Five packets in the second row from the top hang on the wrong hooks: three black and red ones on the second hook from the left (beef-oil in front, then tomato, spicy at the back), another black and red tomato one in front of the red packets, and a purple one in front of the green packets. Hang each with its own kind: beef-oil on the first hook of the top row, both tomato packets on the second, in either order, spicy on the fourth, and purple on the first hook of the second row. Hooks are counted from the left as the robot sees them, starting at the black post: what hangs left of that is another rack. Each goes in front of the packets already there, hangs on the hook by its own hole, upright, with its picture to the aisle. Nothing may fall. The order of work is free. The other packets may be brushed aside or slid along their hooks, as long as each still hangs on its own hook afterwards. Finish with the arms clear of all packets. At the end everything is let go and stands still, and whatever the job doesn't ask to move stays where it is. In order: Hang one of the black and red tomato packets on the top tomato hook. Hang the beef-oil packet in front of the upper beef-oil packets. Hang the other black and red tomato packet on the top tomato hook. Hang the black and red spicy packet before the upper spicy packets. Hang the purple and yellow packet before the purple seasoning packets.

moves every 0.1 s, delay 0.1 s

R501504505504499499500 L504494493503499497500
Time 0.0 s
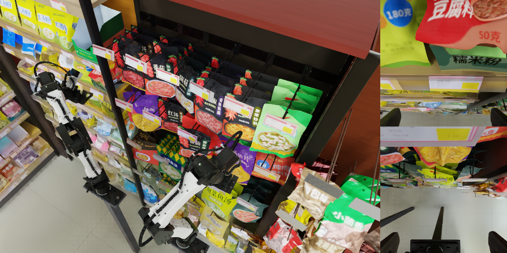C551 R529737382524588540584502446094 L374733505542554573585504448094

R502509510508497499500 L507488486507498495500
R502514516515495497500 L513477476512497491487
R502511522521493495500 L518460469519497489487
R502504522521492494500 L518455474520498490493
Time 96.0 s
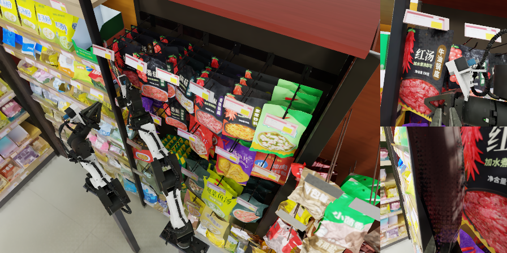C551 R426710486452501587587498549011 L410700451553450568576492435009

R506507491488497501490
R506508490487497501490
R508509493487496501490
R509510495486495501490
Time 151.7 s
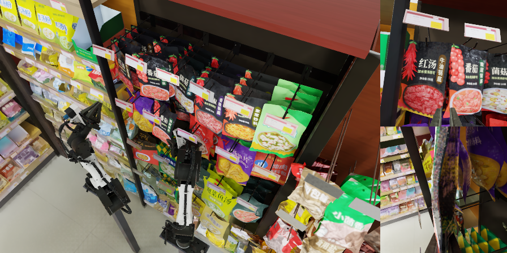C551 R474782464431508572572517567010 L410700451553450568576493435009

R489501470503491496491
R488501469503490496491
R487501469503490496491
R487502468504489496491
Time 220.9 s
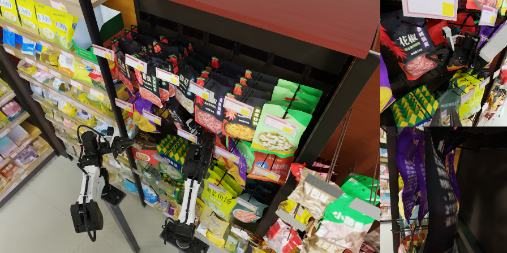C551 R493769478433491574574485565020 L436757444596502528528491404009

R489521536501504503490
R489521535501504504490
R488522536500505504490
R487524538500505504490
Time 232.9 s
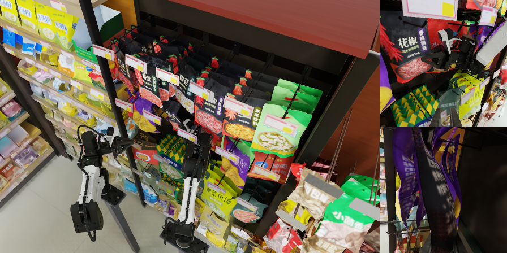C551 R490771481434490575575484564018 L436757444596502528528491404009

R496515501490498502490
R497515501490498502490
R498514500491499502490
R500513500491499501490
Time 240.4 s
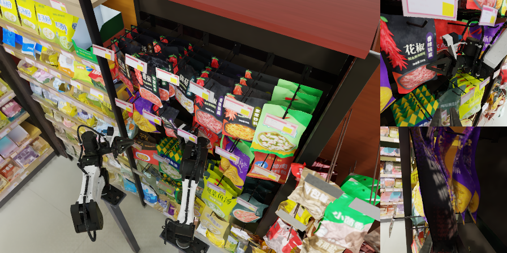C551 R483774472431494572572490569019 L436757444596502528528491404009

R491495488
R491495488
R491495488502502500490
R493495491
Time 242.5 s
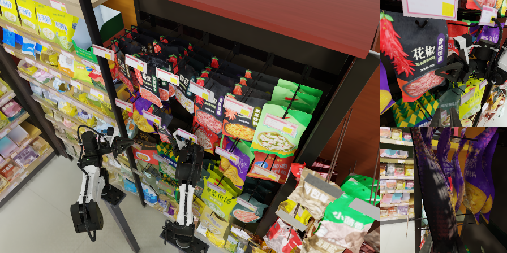C551 R477773463433493574574490567019 L436757444596502528528491404009

hold
R499501498
R498501496
R497500494
R496499492
R495497491501499499490
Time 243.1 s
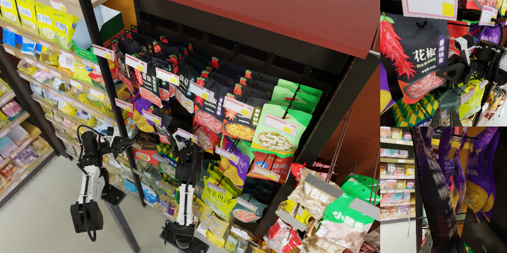C551 R476773461433494574574491567019 L436757444596502528528491404009

R495496491
R496495493
R496495494
R497495495
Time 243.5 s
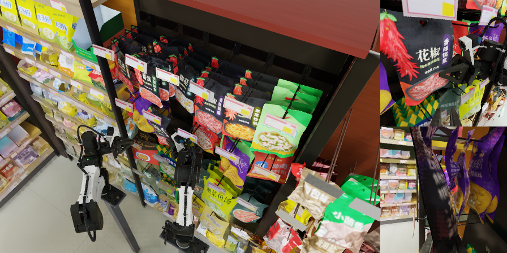C551 R474772458432493573573490568019 L436757444596502528528491404009

R496496495
R497496495
R497498495
R497499495
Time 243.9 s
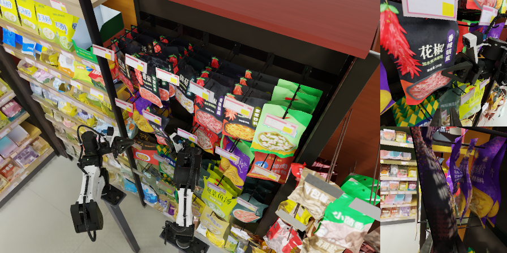C551 R473769456432492572573489568019 L436757444596502528528491404009

R497500496
R497501496497500499490
R497502496496500499490
R496503495497500499490
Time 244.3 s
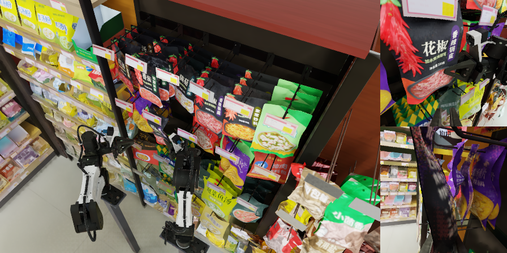C551 R472767455432492573574490567019 L436757444596502528528491404009

R495503495
R495503496
R495502497
R495502497500497498490
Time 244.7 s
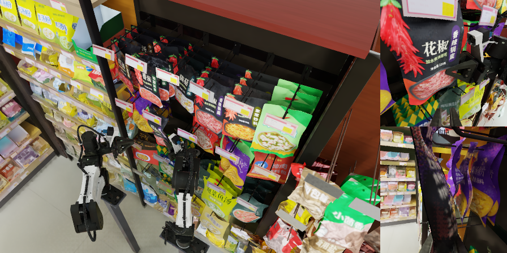C551 R472767454434493575575491566019 L436757444596502528528491404009

R495502498500497498490
R495502498500497498490
R495502497500497498490
R495502498500497498490
R496501498500497499490
R497501498
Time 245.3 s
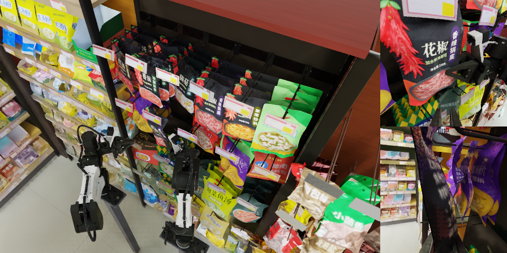C551 R472768454434494575575491566019 L436757444596502528528491404009

R497500498
R498500498
R498500499
R498500499
R498499499
R498499499
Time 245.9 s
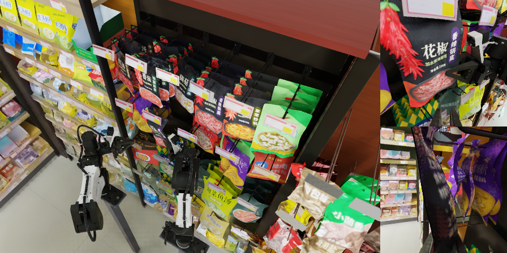C551 R472768454433494574574491567018 L436757444596502528528491404009

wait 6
R500503500
R500506500
R500514498499500499490 L500499500
R500522495497500499490 L500498499499501500500
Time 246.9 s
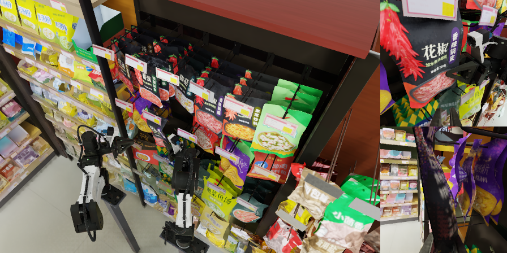C551 R471768453432494573573491567018 L436757444596502528528491404009

R499528492494501500490 L504491496497503500508
R498533488491503501490 L507483492494505501508
R497535485487506503490 L510475488492506502513
R496534484485509504490 L510473486489507503509
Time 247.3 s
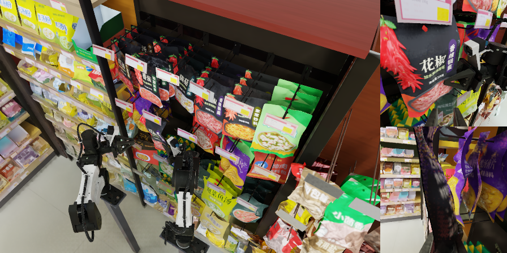C551 R468774449430497571571494570018 L438751441597502523523490403020

R500528485485512505490 L510477485486506504514
R505521487486515505490 L509480484483506505510
R510514488488517505490 L508482481482506506515
R512507488490517505490 L507481479482507507510
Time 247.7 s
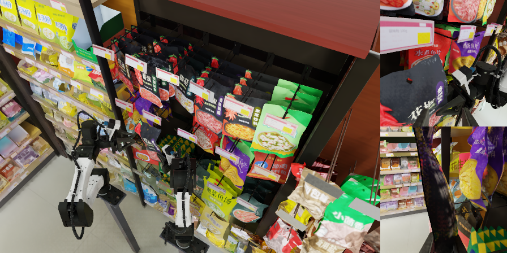C551 R463781441430504571572503570018 L441740436599508514516481403039

R513503482494516501490 L506481477482507508515
R514502477498516497490 L505480475482508509510
R518501476503512493490 L503480473482508509516
R520503480506507490490 L502479472481509510511
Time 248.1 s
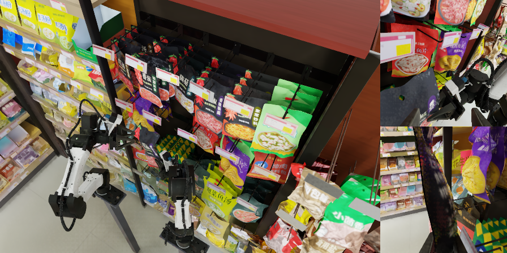C551 R462779431433504574574501567018 L443730430598517505510470405058

R525494487504504496490 L501483474483508509511
R526482489501500503490 L500487475484508508506
R524472488497498510490 L499496482488505505500
R519471486492495515490 L498500487492503503500
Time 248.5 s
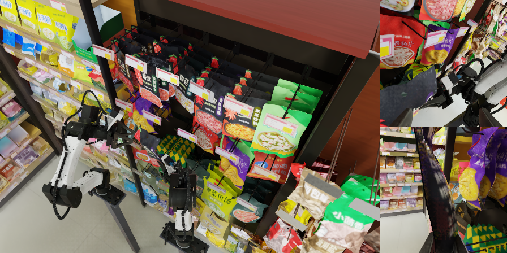C551 R467769427432496574573489567018 L444724424597524495506460409070

R515479489486495517490 L499503492494502502500
R516481492482495518490 L499501494496502501500
R518477494480496519490 L500499496
R520472497481497519490 L500498497
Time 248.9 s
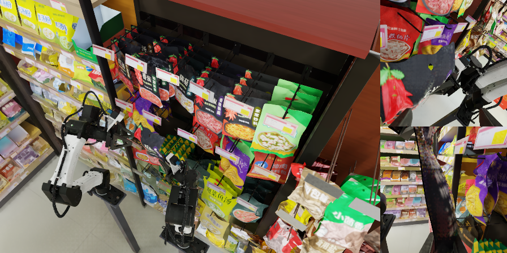C551 R469758421425489566566498575018 L443725422596526494506456410070

R520468498480498518490 L500498498
R520469499478498518490 L500498498
R521470500478499518490 L501498499
R520473502477500518490 L501498499
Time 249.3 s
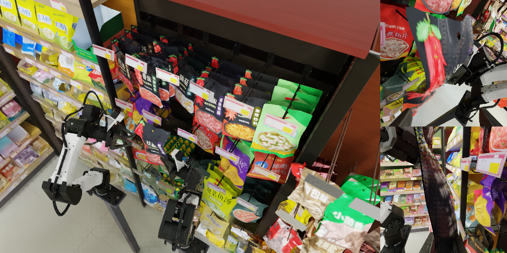C551 R472744415421485560560505580018 L443725422596527493506455411070

R520477504476501518490 L501498499
R519477505478503517490
R519479508480504516490
R518485511481505516490
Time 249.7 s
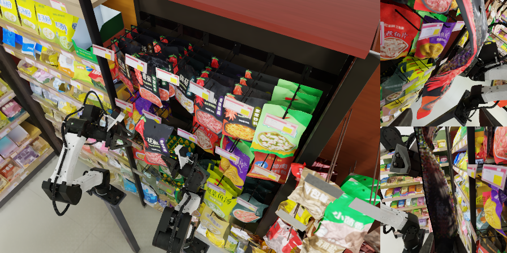C551 R473736411418486556554515583018 L443725422596527492505455411070

R519489514482506515490
R518489514484507515490
R518486514487508513490
R518485513489509513490
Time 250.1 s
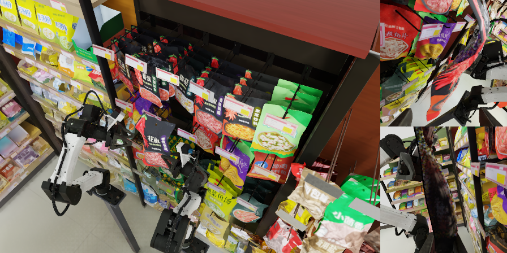C551 R473734410417488555551524583018 L444725422596527493505455411070

R518485514490509513490
R519486515489509513490
R519486516489509513490
R518487516490510513490
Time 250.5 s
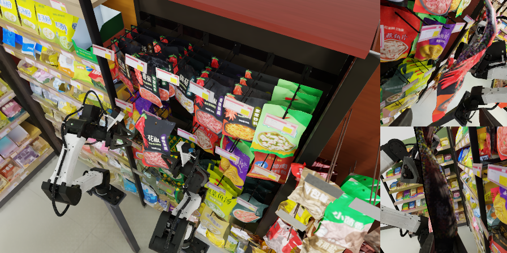C551 R474732409417489554550526582018 L444724422596526492505456411070

R517490517491510513490
R517493518491510513490
R518495520490510513490
R519495521490510513490
